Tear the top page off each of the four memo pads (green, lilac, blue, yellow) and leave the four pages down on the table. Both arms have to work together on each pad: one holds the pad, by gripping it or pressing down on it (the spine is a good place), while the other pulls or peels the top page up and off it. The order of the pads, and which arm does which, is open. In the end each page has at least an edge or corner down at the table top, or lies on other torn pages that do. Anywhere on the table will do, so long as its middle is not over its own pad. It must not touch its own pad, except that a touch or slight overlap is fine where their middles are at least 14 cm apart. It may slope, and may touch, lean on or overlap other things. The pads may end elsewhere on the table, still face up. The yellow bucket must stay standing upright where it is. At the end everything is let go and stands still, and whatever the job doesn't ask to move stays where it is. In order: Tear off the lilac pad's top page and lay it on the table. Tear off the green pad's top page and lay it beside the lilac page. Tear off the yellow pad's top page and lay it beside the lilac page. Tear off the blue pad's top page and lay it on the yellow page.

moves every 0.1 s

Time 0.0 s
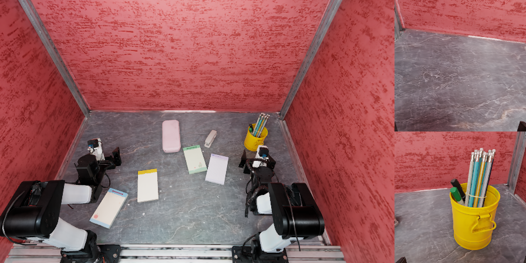C551 R565685374512511599599502487094 L400691378492530595599492511094

R497502501497495499460 L515501497498507502460
R493504503495491497460 L530502494497513504460
R492503503495490497460 L531502494497514504460
R489500505495488496460 L538502492496518506469
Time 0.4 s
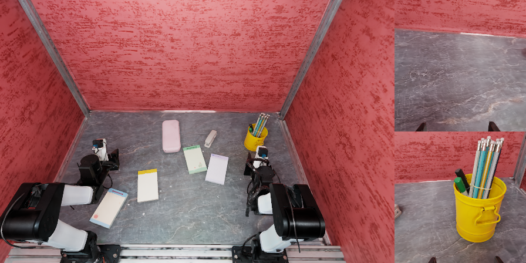C551 R564688373507517598600501493036 L407692378500532595600494502039

R487498506495485496460 L541505491495519507478
R489497506496487496474 L536504491496517506493
R488499506496486496492 L539504491496519506500
R486501505494485496500 L540504490495520507500
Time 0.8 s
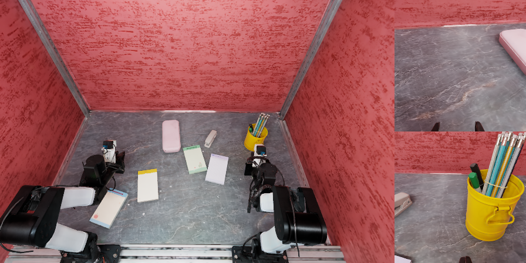C551 R562689375496523597600498504000 L417693375514537592599498486025

R488499505496487496500 L536502492496517506500
R487498505495486496500 L539500493497519506500
R486499504495484495500 L541498494497520506500
R489498504496486496500 L536496496498518505500
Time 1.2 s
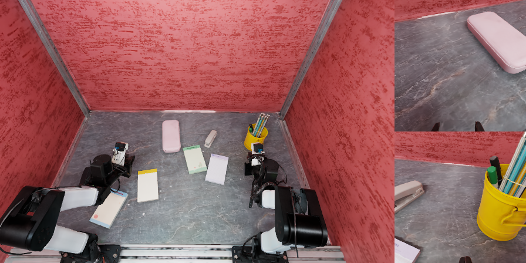C551 R559691376485530594599496516000 L429695373528543586595502468025

R488498504496485496500 L539496494498519506500
R486500503494484496500 L541497493497520506500
R488499503495486496500 L536496494498518505500
R488499503495486496500 L539497493498519506500
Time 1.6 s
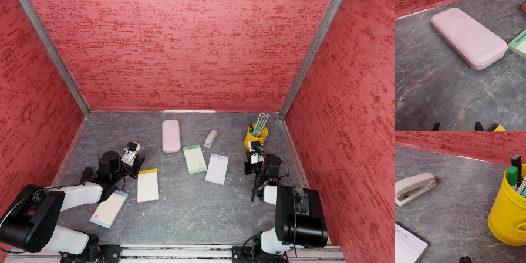C551 R557692377475536590596494529000 L440695371540547579588505452025

R487502502494485496500 L541500492497520506500
R489500502495487496500 L536501492497518506500
R488502502494485496500 L538503492496519506500
R488506501493484496500 L539506490495520507500
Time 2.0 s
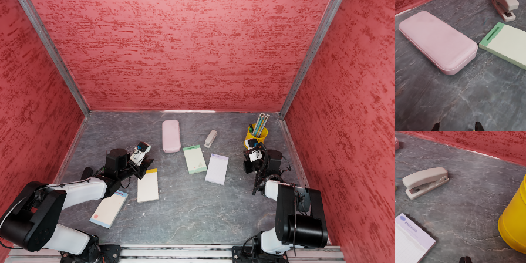C551 R554692378466541585591492540000 L451695369551551569578508438025

R489506501494486497500 L536505492495518506500
R489508501493486497500 L538505490495519506500
R487509499491484497500 L540506489495520506500
R489506500493486497500 L535506490495518505500
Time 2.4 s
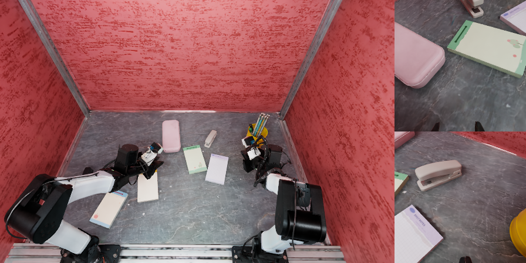C551 R552693379458548577585492552000 L463696368559557557565508425025

R489506500492486497500 L537505488495519506500
R488509498491485497500 L538506488495521506500
R489509498492486498500 L535504489495518505500
R488509497492485498500 L537505487495520505500
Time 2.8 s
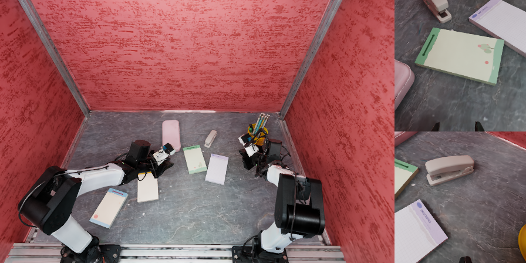C551 R550694380452554569579492561000 L474697366565562545551508414025

R486509496491484497500 L538507485494521506500
R488507497492486498500 L533506487495519505500
R487506497492485498500 L536506485494520506500
R486508495491484498500 L537507483493521507500
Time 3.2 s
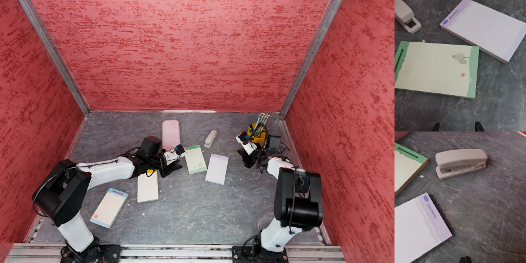C551 R549696382447560560571493570000 L484697364568567531535507407025

R487508495491486499500 L533506486494518506500
R485508494491485499500 L533507483494519506500
R484507492491485499500 L528509482493518506500
R483506493491485500500 L529508484493518505500
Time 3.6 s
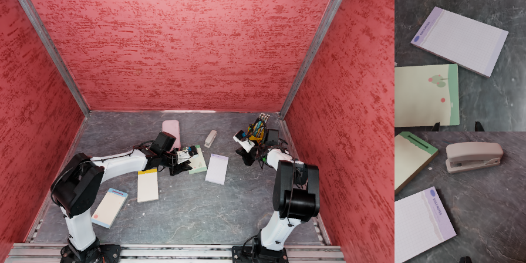C551 R548698383443566550563495578000 L496698363568571517519505402025

R486505493493488501500 L520506485494514504500
R486504492494489501500 L516506485495513504500
R487504492494490501500 L514505486495512503500
R487503494494491502500 L517505488495512503500
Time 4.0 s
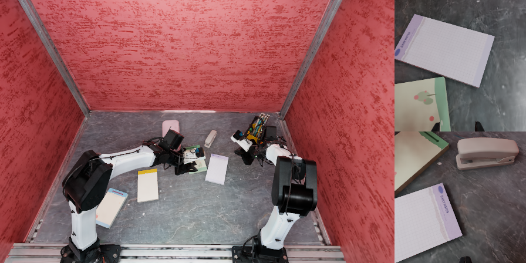C551 R546699382441569542557497582000 L501699361567574509509503400025

R488502495495492502500 L515505488495511502500
R489502494495493502500 L512504488495509502500
R489501494495493502500 L510504488495508502500
R489501495496493502500 L511503489496508502500
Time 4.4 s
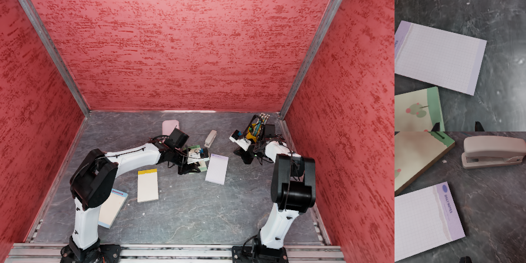C551 R545699382441571538553499585000 L504699360566575503503502400025

R489501495496493502500 L512503489496508502500
R490501495496494503500 L510504489496508501500
R490501495496495503500 L507504490496506501500
R491500495497496503500 L504504491496505501500
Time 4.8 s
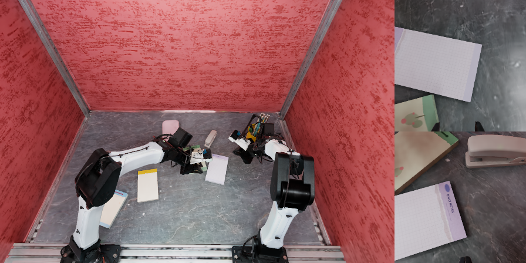C551 R545700382440572535551500586000 L507700359565576500499501400025

R491500495497496503500 L503503492497504500500
R491499496497496503500 L503502493497504500500
R492499497498497503500 L503501493497504500500
R495499497498498503500 L503501493497504499500
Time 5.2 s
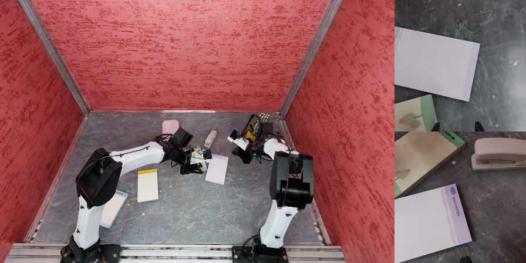C551 R543700382438571532548502588000 L507700359565576499498500400025

R497500497 L503501494497503499500
L502501495
L501501497
hold
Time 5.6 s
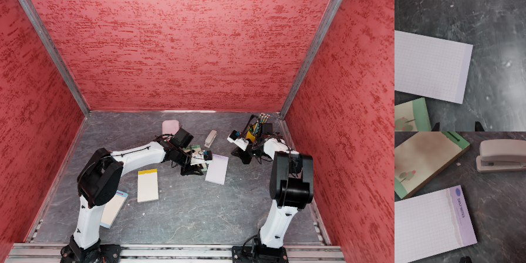C551 R542700381437571531547504588000 L507701357565576495496497400025

hold
hold
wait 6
R493508506 L514507499
R484516510 L527513497501501500500
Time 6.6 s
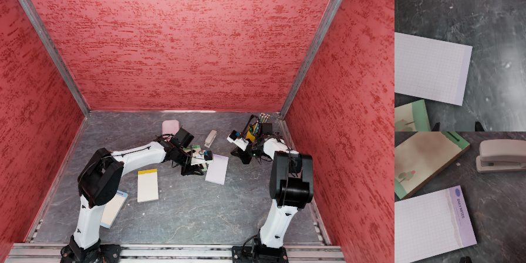C551 R542701382436571531547504588000 L509701357565575495495497400025

R483516510 L528514496
R482518511 L529518496
R486518511 L526516500501498501500
R489519510501502498500 L524513505502497500500
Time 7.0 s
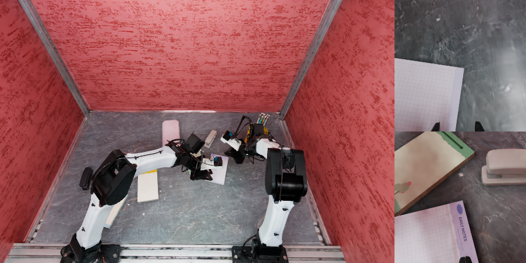C551 R535705385435569530545504589000 L519707354565575492491497400025

R493522507500502498500 L519515504502497501500
R497522505500503498500 L512516503501497501500
R500521503500503497500 L509516505501497501500
R501518501499503497500 L506513506501497500500
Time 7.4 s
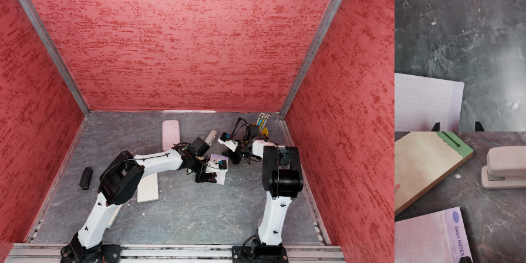C551 R533710387435569530545504589000 L523711353565576491490496401025

R501515499499502497500 L504510506502497500500
R502514498499502498500 L503508505502497500500
R502515498499502498500 L502508504502497500500
R502516497499502498500 L500511503501497501500
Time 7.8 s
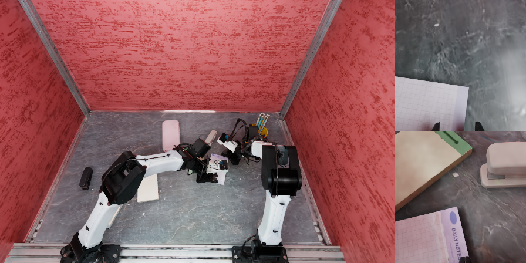C551 R533712387435569531545503589000 L524712354566575492491498400025

R503516496499502498500 L498513502500497502500
R504515495499502498500 L496515501500497502500
R504514495499502498500 L494516501500497502500
R505514495498502498500 L493516500500498502500
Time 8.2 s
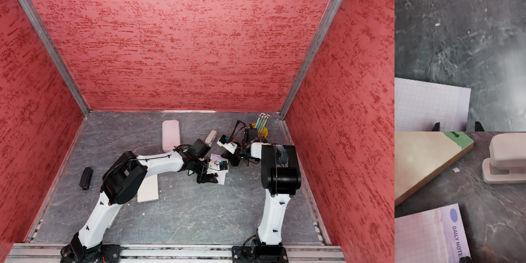C551 R533714387435569531545503589000 L525714354566574493491498400025

R504512495498502498500 L493514500500498503500
R504510495498502498500 L494512501500498503500
R505511495498502498500 L494511501500497502500
R505510495498502498500 L494511501500497502500
R504511495498502498500 L494511501500497503500
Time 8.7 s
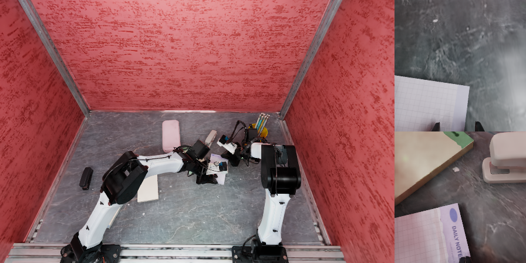C551 R533714387435569531545502589000 L524715354566575493491498400025

R504511495498502498500 L495509502500498503500
R504510494498502497500 L496507502500498502500
R505510494497502497500 L496506501
R505510494497502497500 L496506500
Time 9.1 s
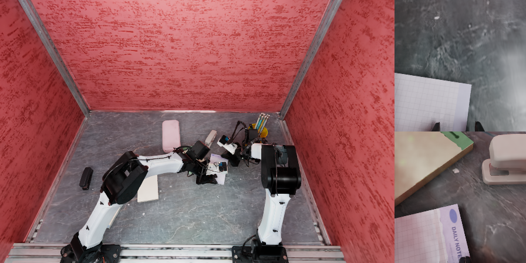C551 R532714387434568532545502589000 L524715354566575494492499400025

R505510494497502496500 L496506500
R505510494497502496500 L496506499
R505510494496502496500 L496506499
R505510494496502496500 L496506498499499503500
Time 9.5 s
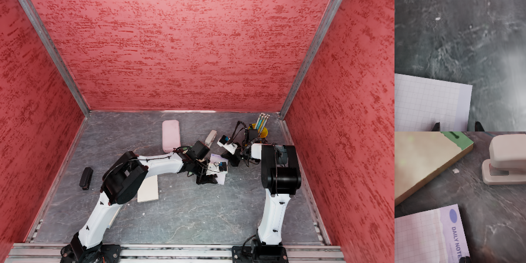C551 R532714387434568532545502589000 L524715355566574494492499400025

R505510494496502496500 L496506498499499503475
R505510494496502496500 L496506499499499503475
R505510494496502496500 L495506497497500503490
R505510494496502496500 L495506496497500503492
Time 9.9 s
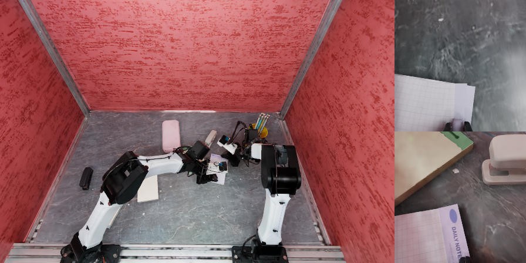C551 R532714387434568532545502589000 L524715355567574495492501400008

R504510494496502497500 L496505497498500502492
R504509494496502497500 L497505497498500502492
R504509494497502497500 L497505497
R504509494497502497500 L497504497
R504509494496502497500 L497504497
R504509495496502497500 L497504498
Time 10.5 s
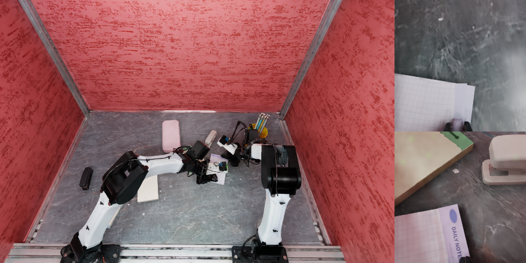C551 R532714387434567532545501589000 L524715355567574495493500400008

R504509495496502497500 L497504498
R504509495497502497500 L497504497
R504509495497502497500 L497504497
R504509495496502497500 L498504497
R504509494496502497500 L498504498
R504509494496502497500 L498503498
R504509495496502497500 L498503498
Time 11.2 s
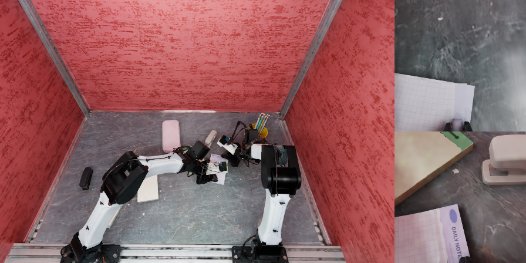C551 R532714387434567533545501589000 L524715355566575495493500400008

R504509495496502497500 L498503498
R505512493496502497500 L499492501
R507514491496502497500 L500481504
R507514491496502497500 L501470506
R507513491496502497500 L503461508
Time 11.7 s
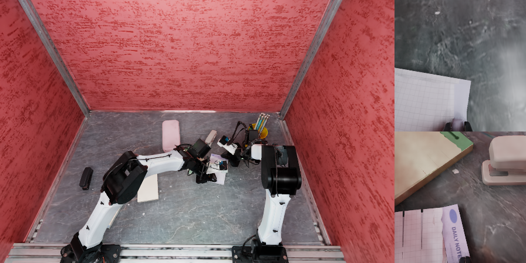C551 R532714387434567533545500589000 L522714354561579491493495400008

R506513491496502497500 L505449510503501496492
R505513491495502497500 L508438513505501493492
R505513491495502497500 L508427515509500489492
R506513491495502497500 L512431518511500487492
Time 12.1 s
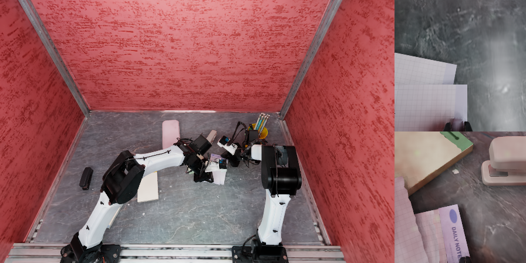C551 R532714387434567534545500589000 L518711351554583485495486401008

R506513491495502497500 L509424515512500485492
R506513491494502497500 L514427517513500484492
R505513491494502497500 L517430520514500482492
R506512491494502497500 L520435521515501482492
